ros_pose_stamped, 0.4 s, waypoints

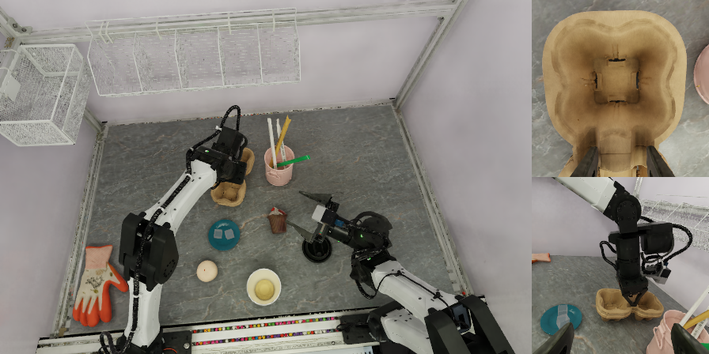R 287 -103 216, 52 85 5, 82 -52 24, 78. L 473 65 75, 33 -11 -94, -32 -95 0, 39. Camera 54 -17 895, 43 -2 -90, -9 -100 -2
right_pose: {position: {x: 0.2873, y: -0.1028, z: 0.2159}, orientation: {x: -0.556, y: -0.406, z: -0.671, w: 0.275}}
right_gripper: {position: 0.0784}
left_pose: {position: {x: 0.4729, y: 0.0653, z: 0.0745}, orientation: {x: 0.971, y: -0.160, z: 0.177, w: 0.028}}
left_gripper: {position: 0.0387}

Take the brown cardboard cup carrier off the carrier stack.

right_pose: {position: {x: 0.2873, y: -0.1028, z: 0.2159}, orientation: {x: -0.555, y: -0.407, z: -0.672, w: 0.274}}
right_gripper: {position: 0.0779}
left_pose: {position: {x: 0.4742, y: 0.0704, z: 0.0684}, orientation: {x: 0.973, y: -0.155, z: 0.172, w: 0.026}}
left_gripper: {position: 0.0299}
